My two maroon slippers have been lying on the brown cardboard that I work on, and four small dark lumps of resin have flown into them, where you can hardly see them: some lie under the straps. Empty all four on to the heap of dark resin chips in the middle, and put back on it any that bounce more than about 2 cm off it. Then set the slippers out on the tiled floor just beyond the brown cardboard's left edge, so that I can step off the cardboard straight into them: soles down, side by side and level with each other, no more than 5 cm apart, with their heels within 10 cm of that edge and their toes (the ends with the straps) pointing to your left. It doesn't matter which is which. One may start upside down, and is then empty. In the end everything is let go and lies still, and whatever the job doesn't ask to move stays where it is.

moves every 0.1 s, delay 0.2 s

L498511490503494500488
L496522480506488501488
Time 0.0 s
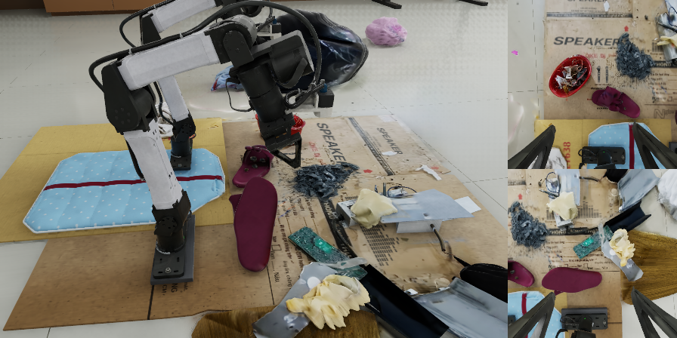C533 R522596411542591505508502400092 L507594544545589506511501401092

L494519482507486500494
L492517487508481498488
L493519488510478497488
L493519489509479497494
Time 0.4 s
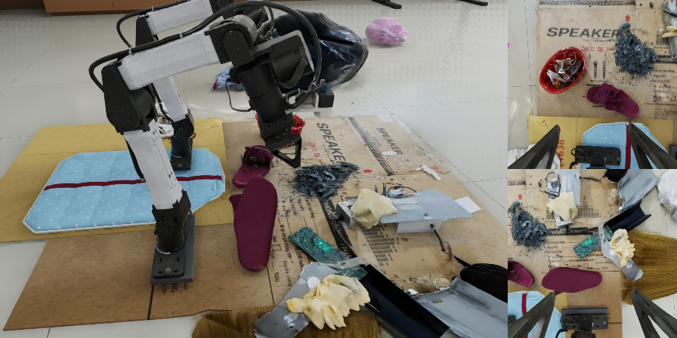C533 R522596411542591505508502400092 L506603535541590512516506401075

L494520491510477496488
L495521490511476494488
L495519490511477493494
L497520491511476492487
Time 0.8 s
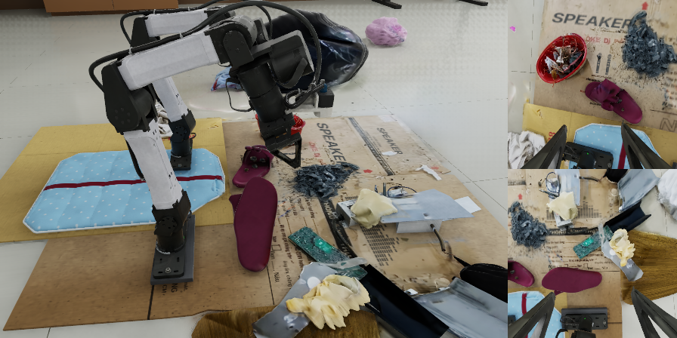C533 R522596411542591505508502400092 L502613527535590526529516406058

L497524490511476492488
L496525490510478493494
L495525489511479493490
L494525487511479492490
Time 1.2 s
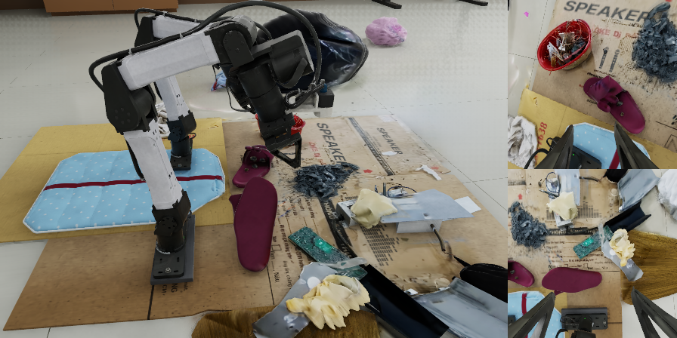C533 R522596411542591505508502400092 L500623520531586541545525414047

L494526486511480491495
L494526486510480490500
L493526484510481490500
L493527483510482490500
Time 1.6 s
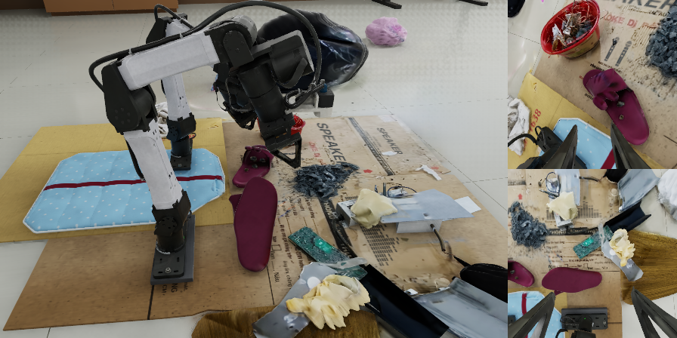C533 R522596411542591505508502400092 L496633514524580555558533426037

L494530486511482490500
L495528490510482489500
L496524494509484490500
L499515496506489491500
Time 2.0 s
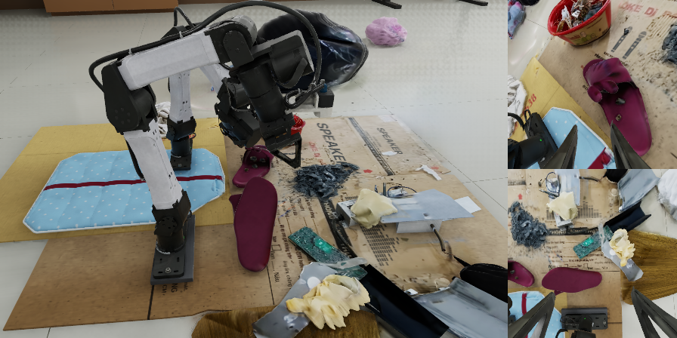C533 R522596411542591505508502400092 L493645509516572568571539441037

L502511500505491492500
L504510502505493493500
L504511503506494495500
L505510504505495495500
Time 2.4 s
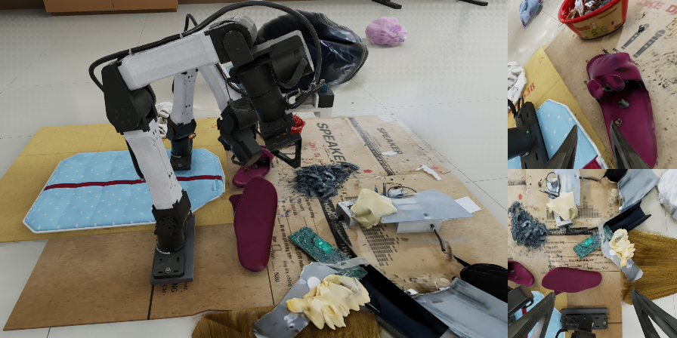C533 R522596411542591505508502400092 L492650508511567574579539453037

L506508503504496495500
L507507503504497495500
L507507504504497496500
L508508504504497496500
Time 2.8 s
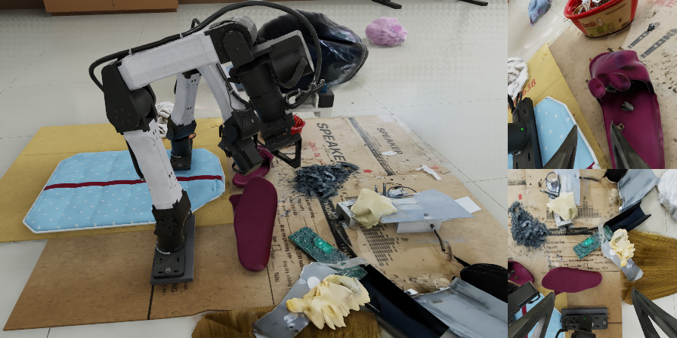C533 R522596411542591505508502400092 L491653509508563577582540458037

L508506503503498496500
L508503502502499496500
L507500501501500496500
L507500500501501496500
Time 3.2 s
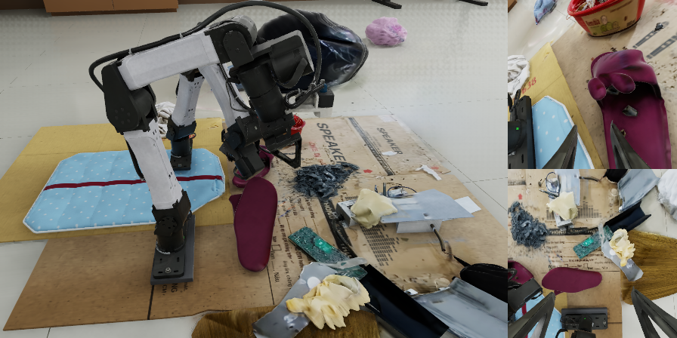C533 R522596411542591505508502400092 L492656510506561579584540462037

L507500500501501497500
L507499500501501497500
L505499500
L504500500
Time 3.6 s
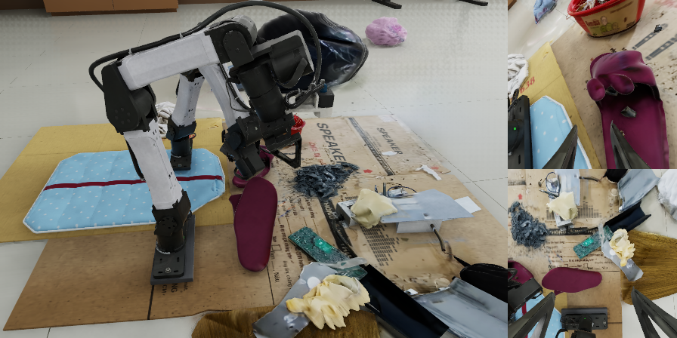C533 R522596411542591505508502400092 L492656510507561579584539462037

L503500499
L502500499
hold
hold
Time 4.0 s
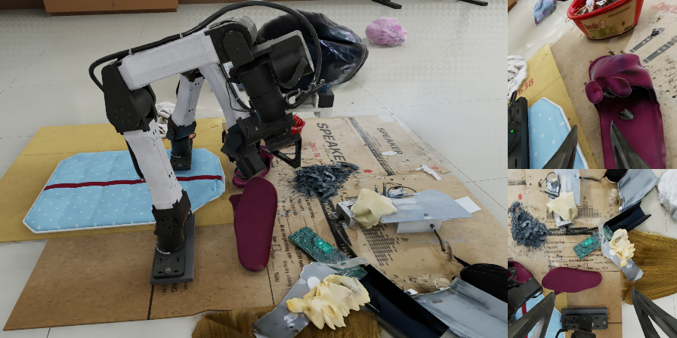C533 R522596411542591505508502400092 L493656510509560579584538462037

hold
hold
hold
hold
hold
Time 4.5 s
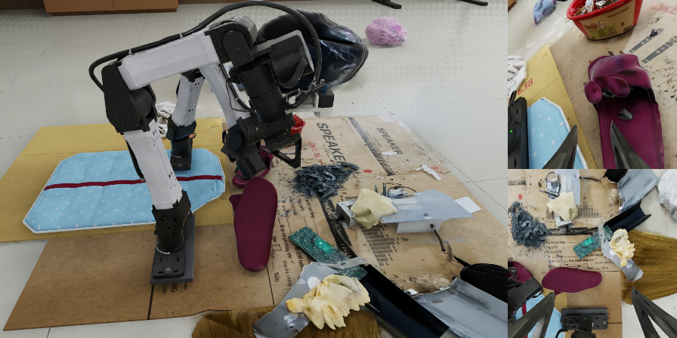C533 R522596411542591505508502400092 L493656510509560579585538462037

L500500504501499500500
L501501509502498499500
L501502511503497499500
L500504512504498500500
L498507514505498500500
L497509517505497501500
L495509520506497501500
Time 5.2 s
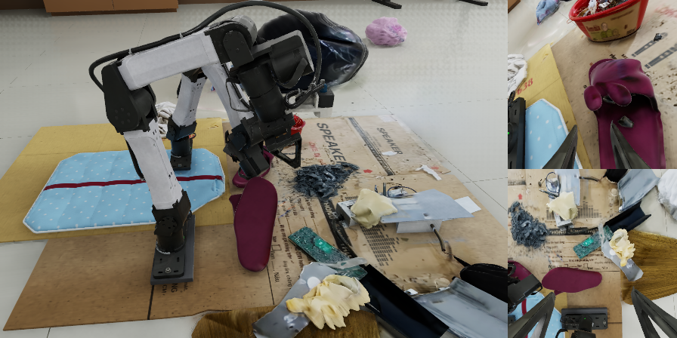C533 R522596411542591505508502400092 L495657513507559580587536466037

L495509520506497501500
L495508518505498501500
L495507518505499502500
L494506517504499502500
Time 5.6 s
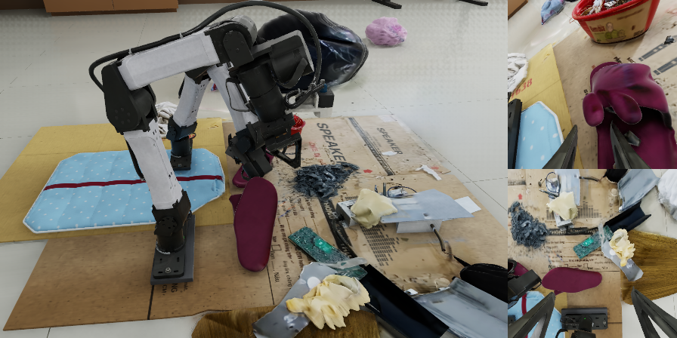C533 R522596411542591505508502400092 L495660517504556583588537471037

L494506515504500502500
L495505513503501503495
L496504511503501503495
L496503509503501503494
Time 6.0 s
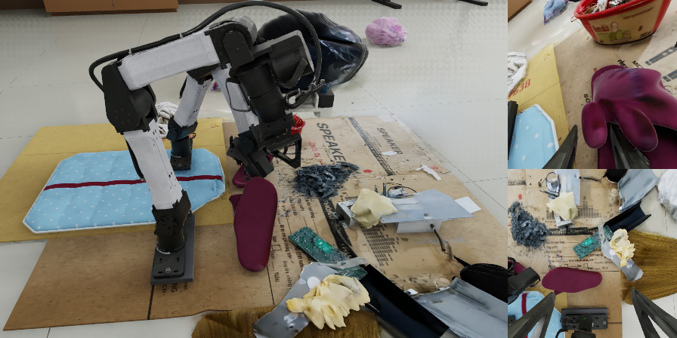C533 R522596411542591505508502400092 L495662521503555584589536473035

L496503507503502504495
L495502506503502504483
L495501505502502504485
L495500505502502504492
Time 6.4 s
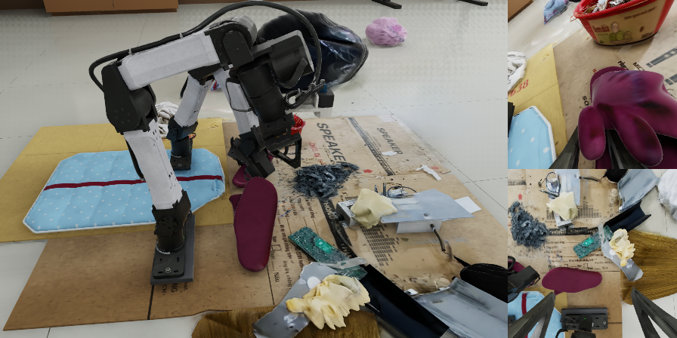C533 R522596411542591505508502400092 L496663522503554584590536474022

L495500505502502504500
L495500505502502504500
L495501504501501503500
L495501503501500503482
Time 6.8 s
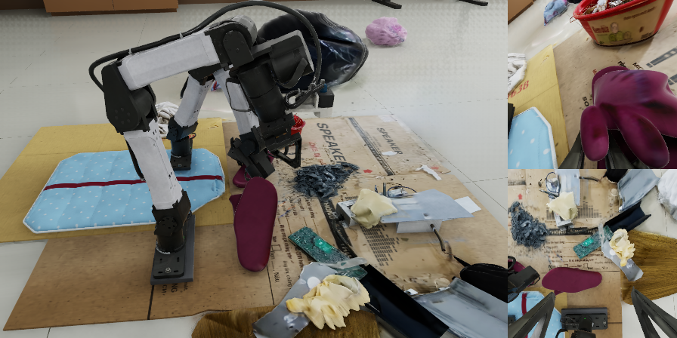C533 R522596411542591505508502400092 L496662522503553585589537473018

L495501502
L496501501
L496501501
L496501501
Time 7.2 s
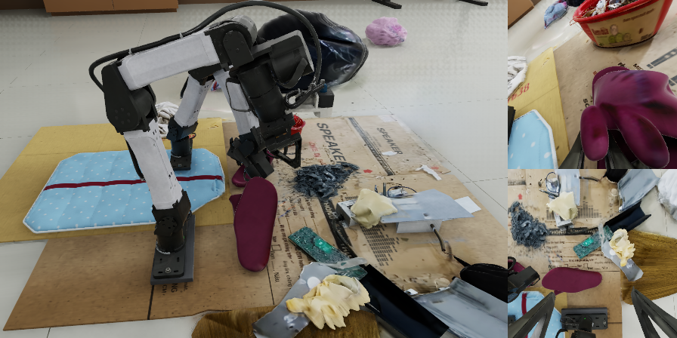C533 R522596411542591505508502400092 L496662523504552585588538473018

L496494501
L496486501
L498472500
L503461497497500496490
L521457486491506494490
L537459476485512494490
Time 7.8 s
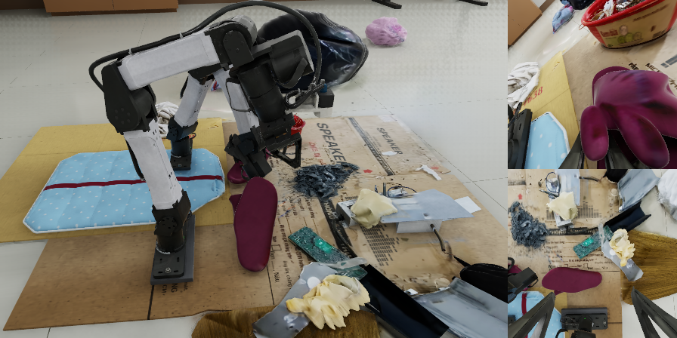C533 R522596411542591505508502400092 L491657525497549587584548476018

L544465469483516497490
L540469471484516500490
L533474474487514500490
L528478476489512499490
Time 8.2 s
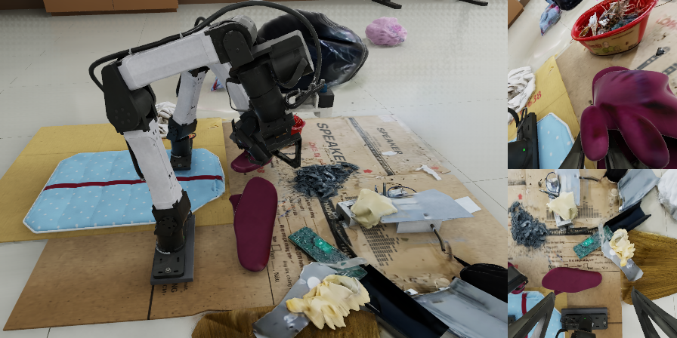C533 R522596411542591505508502400092 L501648518506562579580544459018

L526481477490510497490
L524481479490508495490
L522482481491506494490
L520482483492505493490
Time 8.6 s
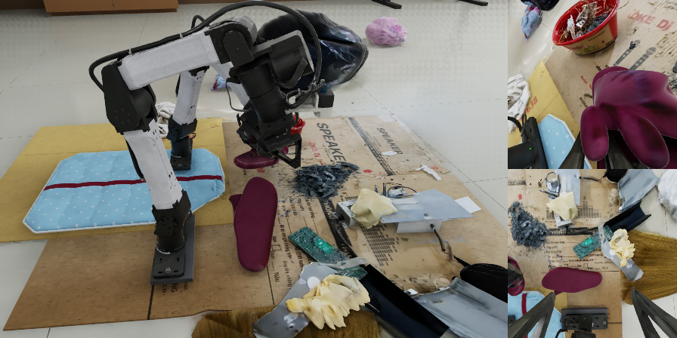C533 R522596411542591505508502400092 L506646513509568572572546448018

L519483484493504492490
L519483485493503492490
L519483485493503492490
L519483485493503492490
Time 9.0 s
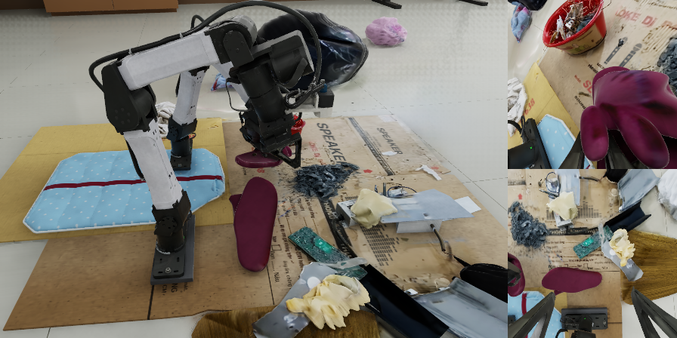C533 R522596411542591505508502400092 L508645510510572569568545443018

L517484487495502491490
L516485489496501491490
L515486491496501491490
L514486491496500491490
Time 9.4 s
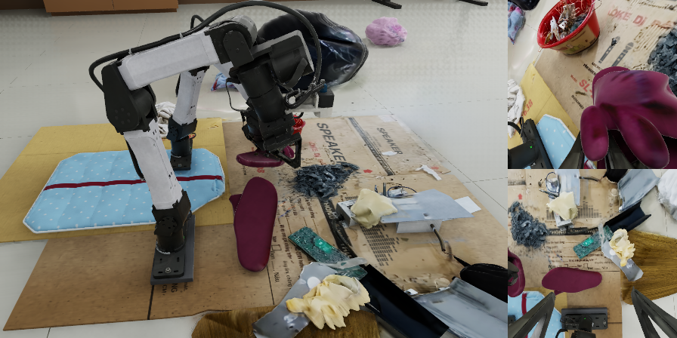C533 R522596411542591505508502400092 L509644508511574567567544440018

L513487492497500491490
L513486492497500490490
L511488494498500492490
L508490498499499493490
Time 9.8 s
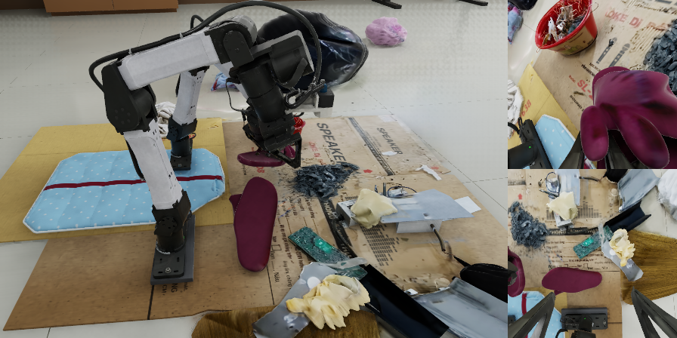C533 R522596411542591505508502400092 L511644507513575565567542439018

L505491499499499494490
L503493501500500496490
L502495500500500497490
L501497500
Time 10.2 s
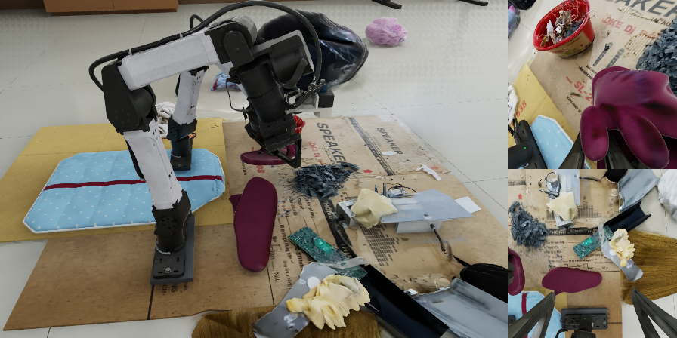C533 R522596411542591505508502400092 L512642506516575564569538439018

hold
hold
hold
L508485483498502497490
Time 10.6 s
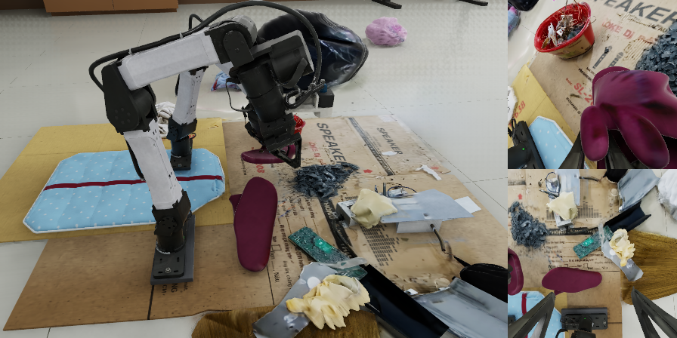C533 R522596411542591505508502400092 L513641506517575565570537439018

L515470467495503494490
L519480458496503496490
L516503459
L513524463503500507490
L506526476503499508490
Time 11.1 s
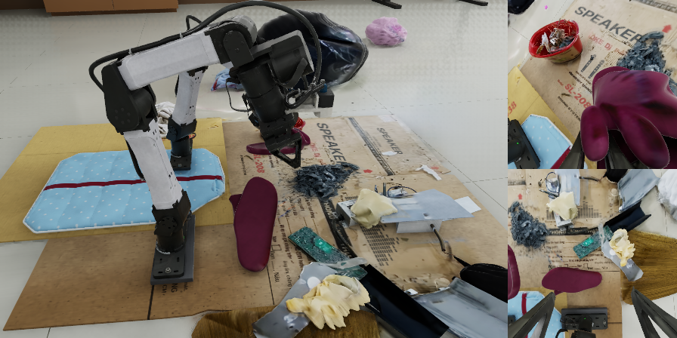C533 R522596411542591505508502400092 L520630494527577558571525434018

L504527483500502513490
L504529487498505520490
L503528493497508524490
L500527501496510526490
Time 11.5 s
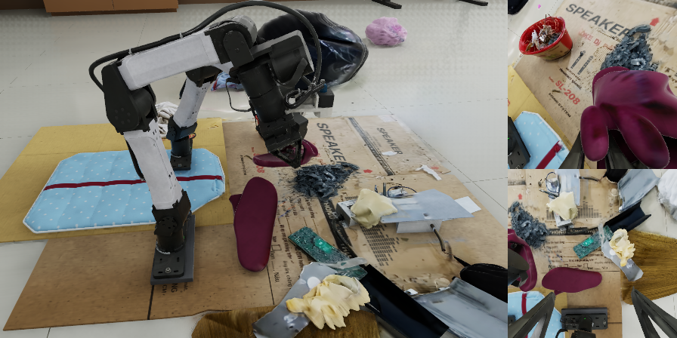C533 R522596411542591505508502400092 L524634486525578558568529432018

L497520506496508523490
L497516504496507519490
L495515502497506516490
L494515502497506515490
